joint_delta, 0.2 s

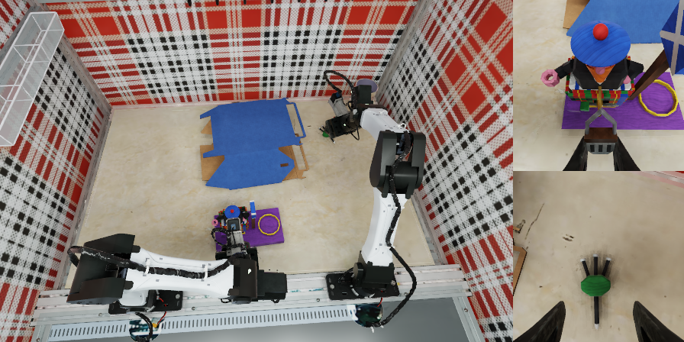R joints -7 129 100 -31 -14 -22, 549 -329 63, 51 18 -84, 33 -94 0, 65. L joints -92 95 61 -65 -47 -100, 112 47 120, 74 6 -67, 8 -100 -1, 25. Camera -111 3 874, 51 -3 -86, -6 -100 0

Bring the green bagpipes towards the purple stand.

R501499486521484496501 L500500500499500500487
